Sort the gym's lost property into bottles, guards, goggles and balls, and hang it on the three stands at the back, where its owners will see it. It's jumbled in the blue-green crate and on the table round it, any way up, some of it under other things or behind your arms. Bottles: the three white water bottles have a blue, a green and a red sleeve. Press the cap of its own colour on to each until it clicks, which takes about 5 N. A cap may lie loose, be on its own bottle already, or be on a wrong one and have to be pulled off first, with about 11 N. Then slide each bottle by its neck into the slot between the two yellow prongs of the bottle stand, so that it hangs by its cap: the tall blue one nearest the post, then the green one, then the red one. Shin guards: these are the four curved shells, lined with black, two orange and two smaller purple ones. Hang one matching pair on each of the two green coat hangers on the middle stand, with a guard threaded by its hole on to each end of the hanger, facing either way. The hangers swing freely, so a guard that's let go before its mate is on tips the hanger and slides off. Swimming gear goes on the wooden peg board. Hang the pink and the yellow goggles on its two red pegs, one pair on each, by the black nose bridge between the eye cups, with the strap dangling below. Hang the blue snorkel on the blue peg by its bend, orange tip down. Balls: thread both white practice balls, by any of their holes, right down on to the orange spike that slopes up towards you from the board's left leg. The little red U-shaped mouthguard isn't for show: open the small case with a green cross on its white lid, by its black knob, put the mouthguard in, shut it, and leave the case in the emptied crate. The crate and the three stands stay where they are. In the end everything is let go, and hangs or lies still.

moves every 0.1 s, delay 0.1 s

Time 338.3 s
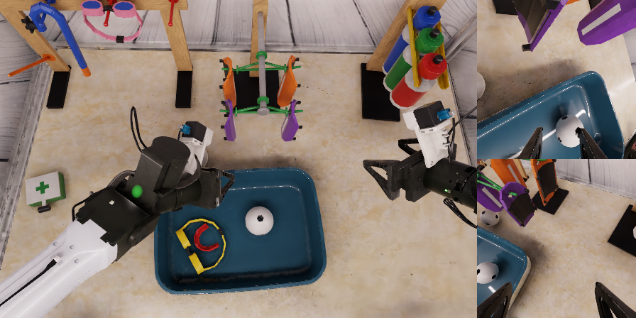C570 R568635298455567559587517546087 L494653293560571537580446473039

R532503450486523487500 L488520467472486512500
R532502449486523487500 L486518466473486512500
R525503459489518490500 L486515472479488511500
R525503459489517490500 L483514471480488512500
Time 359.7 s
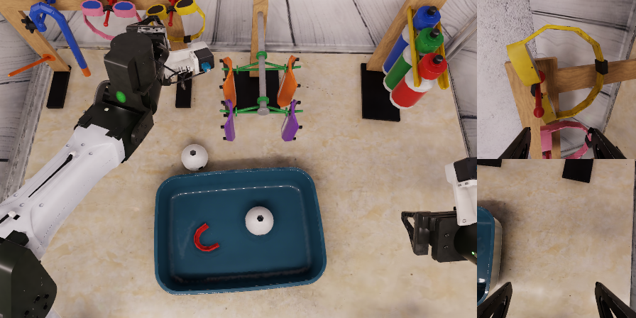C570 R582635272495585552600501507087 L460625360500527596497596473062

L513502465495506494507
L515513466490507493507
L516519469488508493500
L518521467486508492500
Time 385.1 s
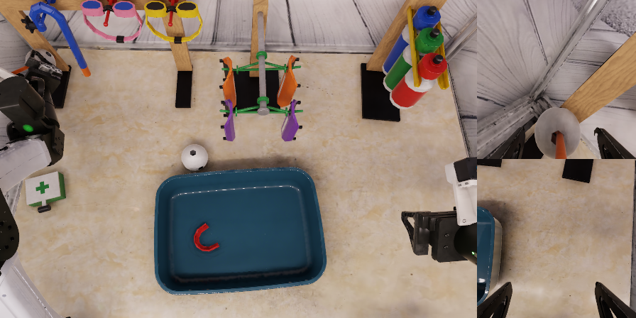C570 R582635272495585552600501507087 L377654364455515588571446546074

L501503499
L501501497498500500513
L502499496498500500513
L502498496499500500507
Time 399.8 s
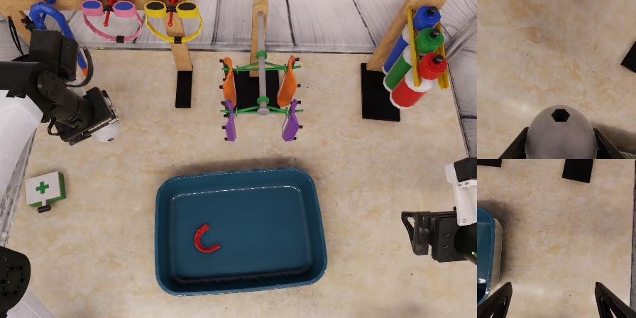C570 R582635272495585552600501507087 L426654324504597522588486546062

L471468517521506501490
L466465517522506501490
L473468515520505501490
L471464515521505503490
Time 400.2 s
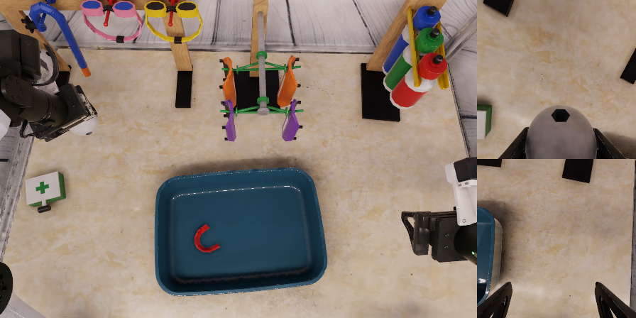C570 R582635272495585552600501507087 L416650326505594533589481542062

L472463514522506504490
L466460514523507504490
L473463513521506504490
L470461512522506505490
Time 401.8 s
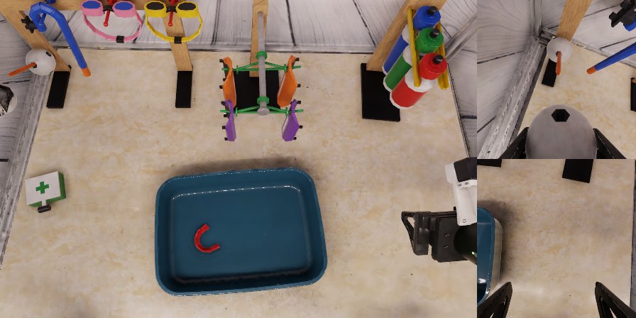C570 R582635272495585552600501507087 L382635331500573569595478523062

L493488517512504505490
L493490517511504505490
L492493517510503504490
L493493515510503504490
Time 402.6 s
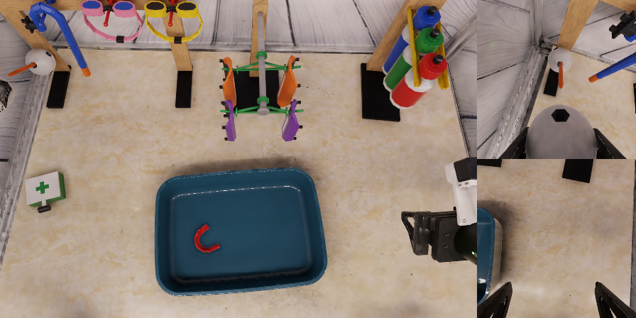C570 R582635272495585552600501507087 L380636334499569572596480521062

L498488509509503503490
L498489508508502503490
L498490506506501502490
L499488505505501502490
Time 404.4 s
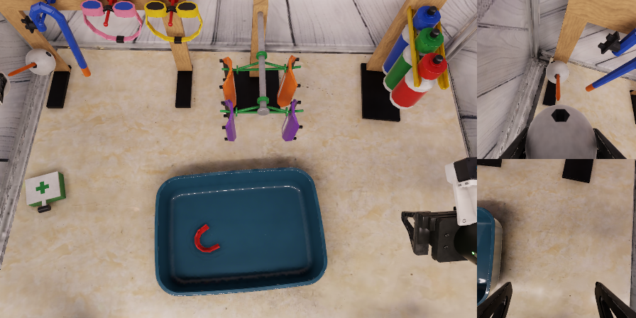C570 R582635272495585552600501507087 L379632337499562578597481517062

L500503499
L501502500
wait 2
L502505506499501499490
L503509511
L502509512
L499511514
L498514518499501500490
L499512517
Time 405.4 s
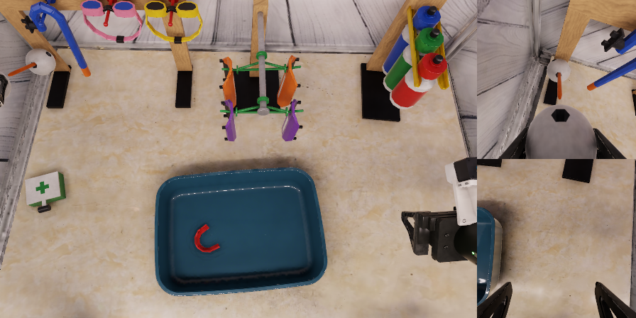C570 R582635272495585552600501507087 L379634337499564577597481517062

L499508515
L499503512
L499501512
L499502512
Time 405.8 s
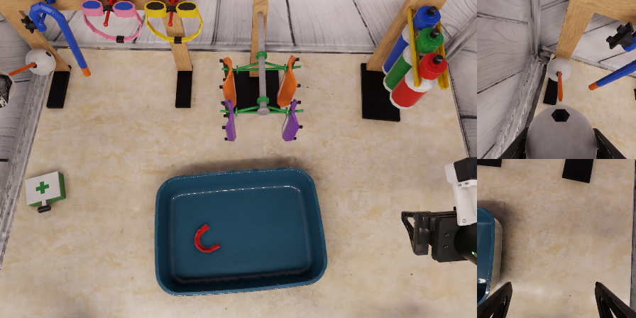C570 R582635272495585552600501507087 L379636338499565576597481517062

L499503511
L499504509
L499504508
L499503508
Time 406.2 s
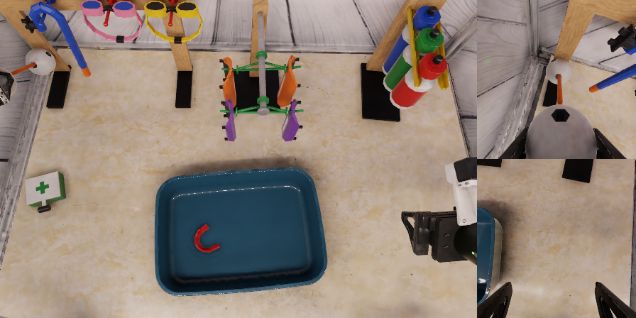C570 R582635272495585552600501507087 L379637340499565576597481517062

L499502509
L499503509
L500502506
L500503506
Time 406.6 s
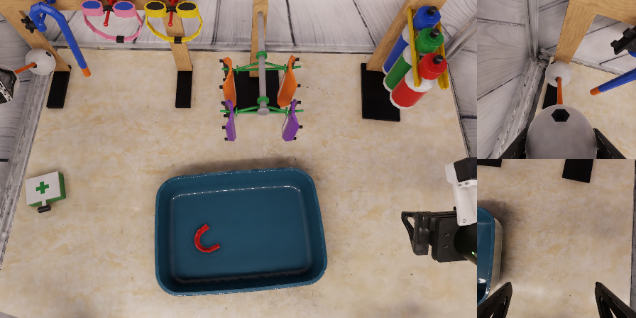C570 R582635272495585552600501507087 L379638343500564577597481516062

L499503506
L499503505
L499502503
hold
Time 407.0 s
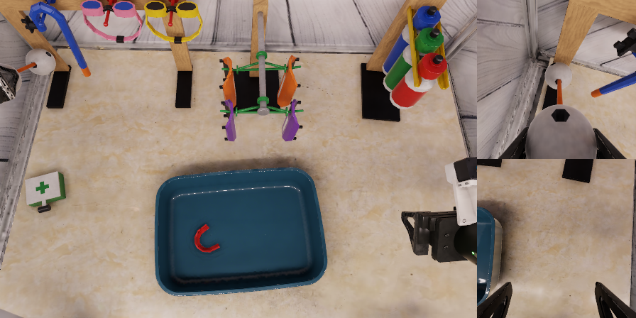C570 R582635272495585552600501507087 L379639344499564577597482516062

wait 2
L500503505
L500506510499500499490
L500506509
L500505505
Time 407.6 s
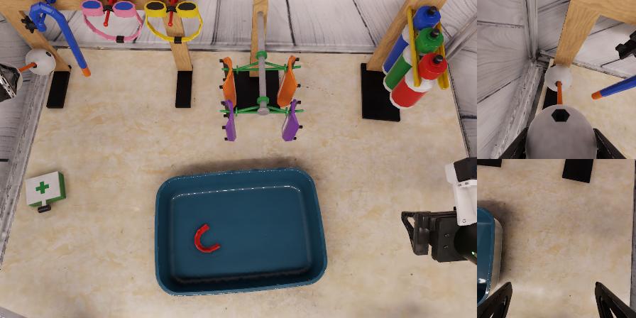C570 R582635272495585552600501507087 L379640346499564577597481516062

L501503499
L500501498
hold
L500501498
L500506504
L500510509
L500515514
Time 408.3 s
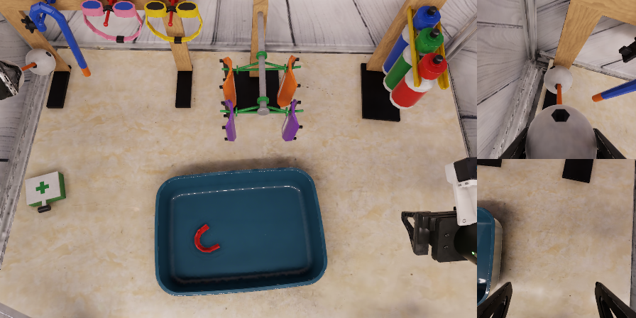C570 R582635272495585552600501507087 L378641348500564577597481516062

L501518516
L500517518
L500514518
L500511513
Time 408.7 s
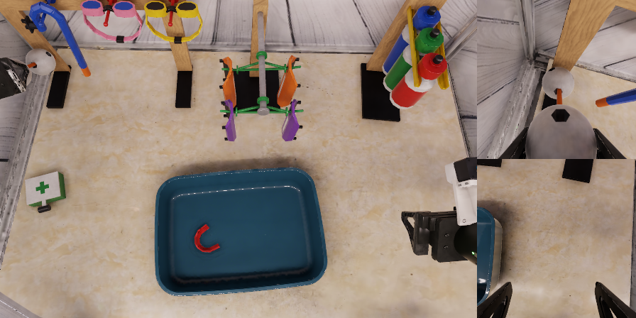C570 R582635272495585552600501507087 L379646352500565576597481516062

L499509512
L499508511
L499509511
L500509510
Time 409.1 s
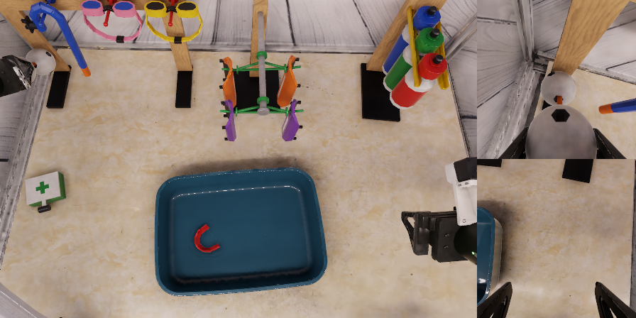C570 R582635272495585552600501507087 L379648356500565576597481517062

L500507509
L500507509
L500508510
L500507509
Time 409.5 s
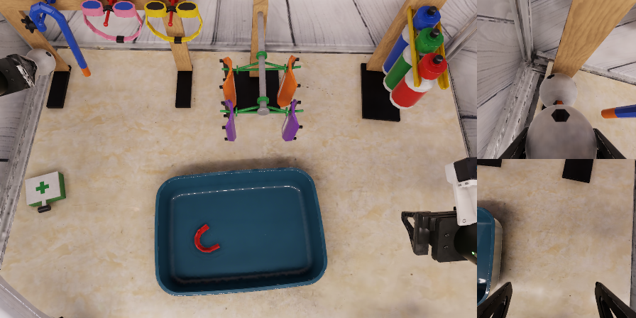C570 R582635272495585552600501507087 L379650358500565576597481517062

L500505506
L500503504
L500502503
L500502503
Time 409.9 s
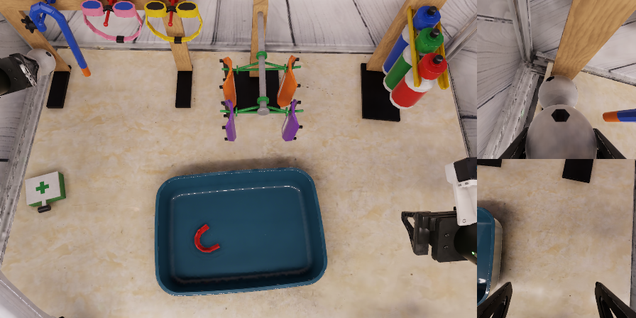C570 R582635272495585552600501507087 L379652359500565576597481517062

L500502503
L500502502
hold
hold
hold
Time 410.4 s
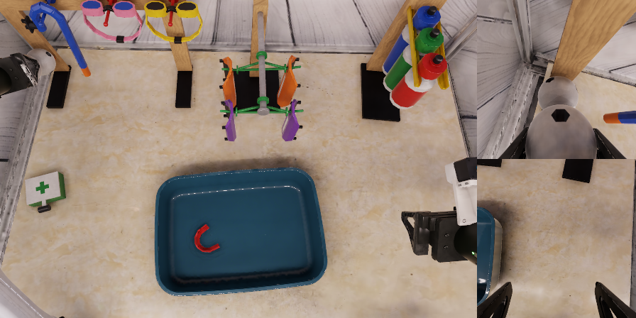C570 R582635272495585552600501507087 L379652360500565576597481516062

hold
hold
hold
L500502499500500500514
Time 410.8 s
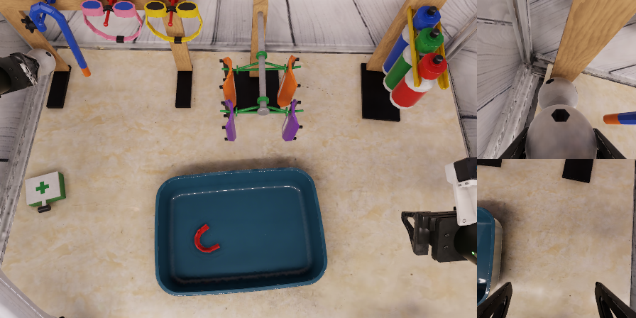C570 R582635272495585552600501507087 L379652360500564577597481516062

L500502499500500500512
L500502499499500500509
L501504497
L501505497
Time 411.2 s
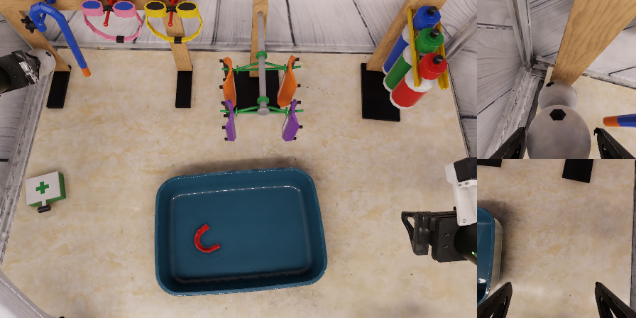C570 R582635272495585552600501507087 L379651361499563578597481516074

L501505497
L499495492498500499513
L497484488498499499513
L497470483498499499507
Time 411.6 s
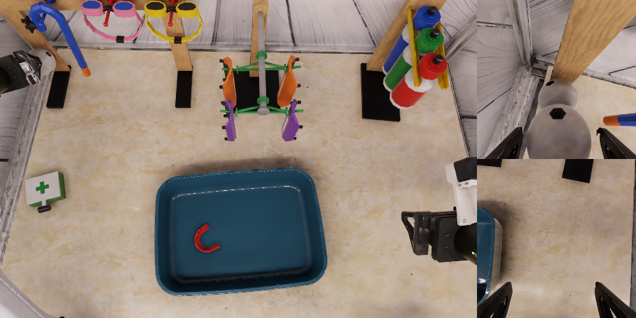C570 R582635272495585552600501507087 L379651360500564577597481516082

L499454482
L499438481
L498426479505500502500
L504436472501501501500
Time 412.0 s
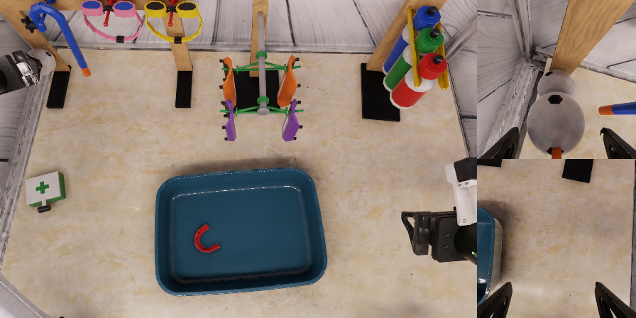C570 R582635272495585552600501507087 L380647357501568573596480518086

L511454466496503500500
L517482462490504499500
L519502459486504499500
L519512460485504499500
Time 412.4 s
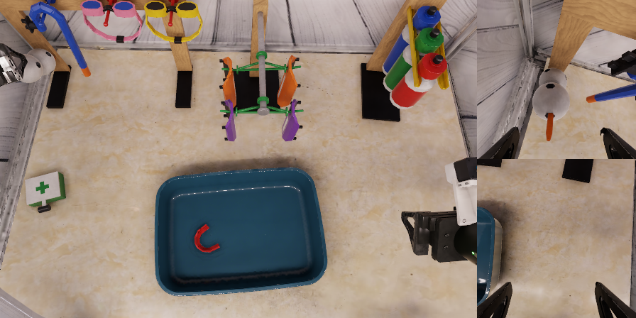C570 R582635272495585552600501507087 L381637349501571571596481518086

L517519458484503499505
L517518458484503500505
L517516458485503500500
L514512456485503501500
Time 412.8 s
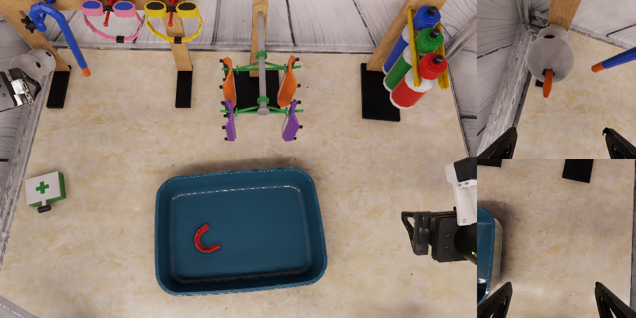C570 R582635272495585552600501507087 L385647338504582557596481520090

L511510454485502502500
L509509453485501502500
L504505450484499502500
L499502448484498503500
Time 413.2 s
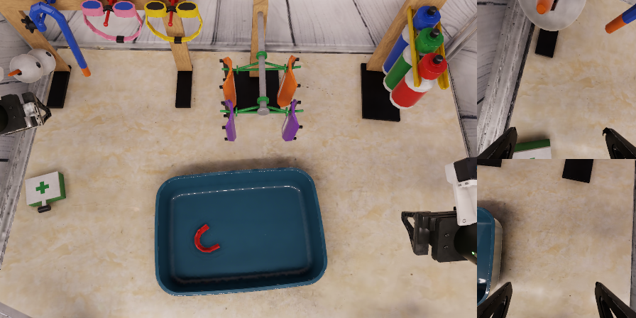C570 R582635272495585552600501507087 L388654326505590543596485522090

L495498449485497503500
L493495446483496504500
L489493444482495504500
L490492450484496504500
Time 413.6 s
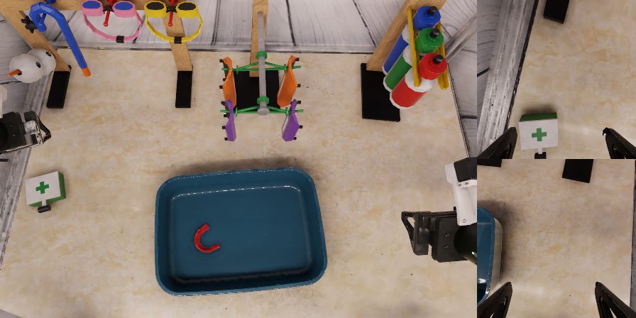C570 R582635272495585552600501507087 L387657314501596529596491526090

L495498450481499502500
L500503451480501500500
L502503459482502499500
L502510468487502499500
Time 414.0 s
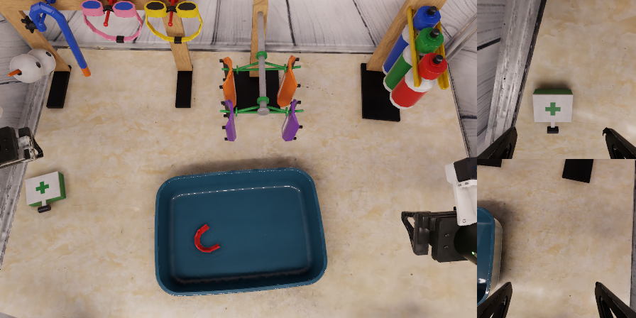C570 R582635272495585552600501507087 L385658304498599514596498529090

L502515477490502499500
L503519481492502499500
L501516486495502499500
L500513490496501499500
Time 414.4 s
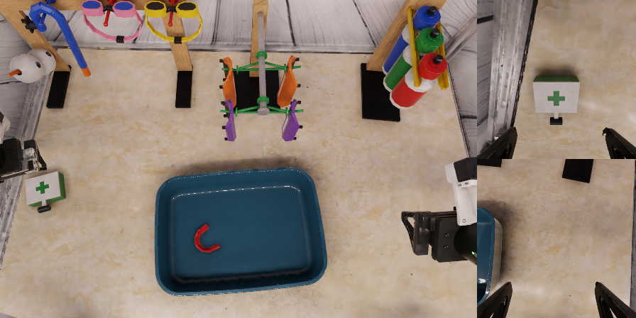C570 R582635272495585552600501507087 L386662298499600505596500528090

L500511492497501500500
L499509493
L500511492497501499500
L500511492497501499500
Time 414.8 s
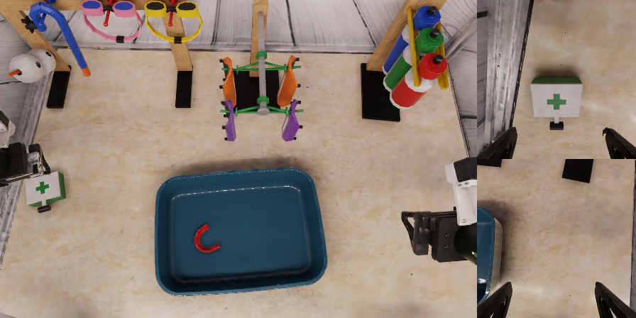C570 R582635272495585552600501507087 L386665298499600505596500528090

L500510492496501499500
L500508492496501499500
L500505492497501499500
L501504492497501499500
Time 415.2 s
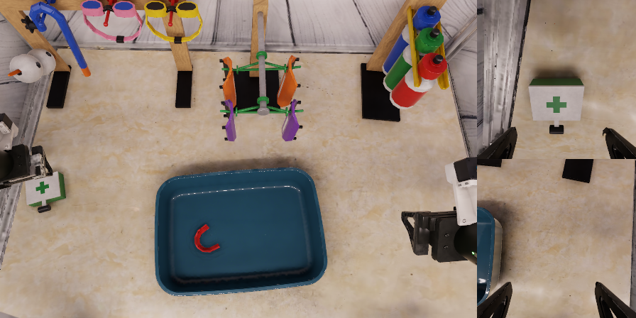C570 R582635272495585552600501507087 L386667298499600504596500528090

L501503491497501499500
L501502491497501499500
L500501493497501499500
L500500495
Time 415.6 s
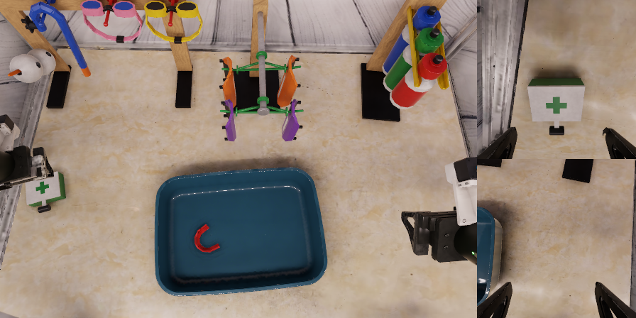C570 R582635272495585552600501507087 L386668297499600504596500527090

L500500495
L500499496
L500499497
L500499499
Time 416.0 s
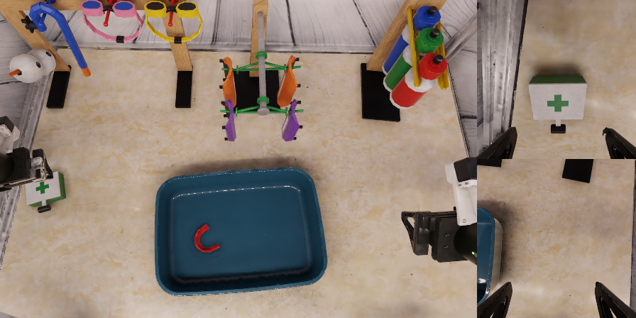C570 R582635272495585552600501507087 L386668296500600502596500526090

L500499500
hold
hold
L500499502
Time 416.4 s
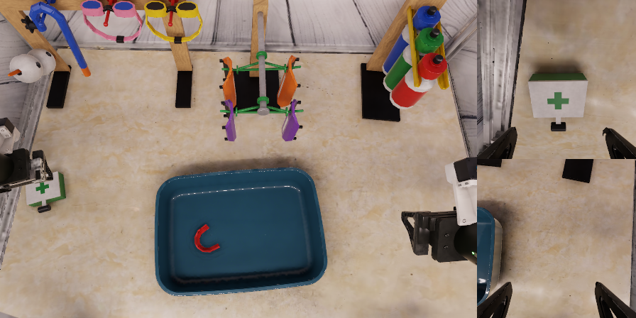C570 R582635272495585552600501507087 L386668296500600502596500526090

L500499502
L500499502
L500499502
L500499502
L498513501
L497524501500499500500
L496532500
L497528498
L497524499
L498520501
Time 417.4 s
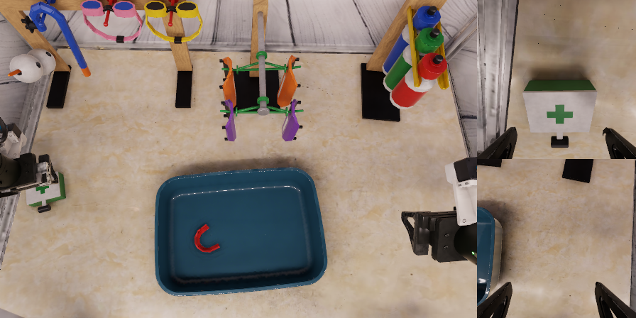C570 R582635272495585552600501507087 L386675295500600500596500527090

L498520501
L499520500
L499518499
L499516499
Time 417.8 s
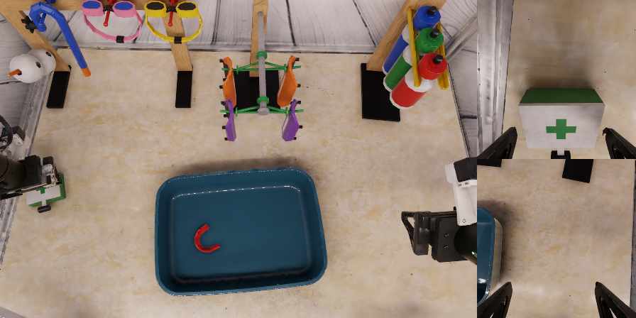C570 R582635272495585552600501507087 L385679296500600501596500527090

L499516498
L499516498
L500515497
L500512497
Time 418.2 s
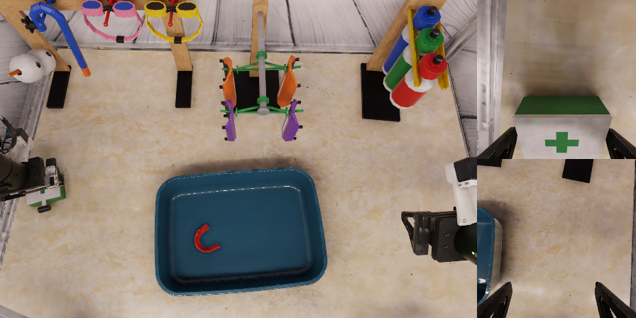C570 R582635272495585552600501507087 L385682296500600502596500527090

L500509497
L500507497
L500507496
L500507496
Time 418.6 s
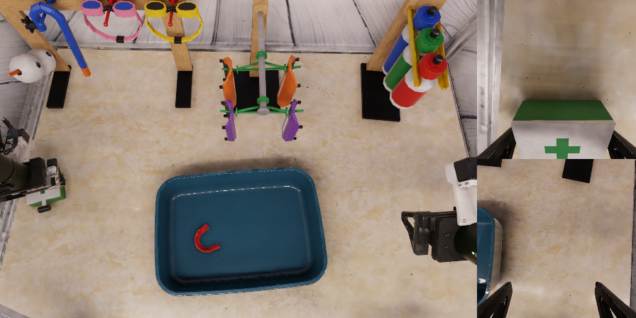C570 R582635272495585552600501507087 L385683296500600502596500527090

L500507496
L500506497
L500504498
hold
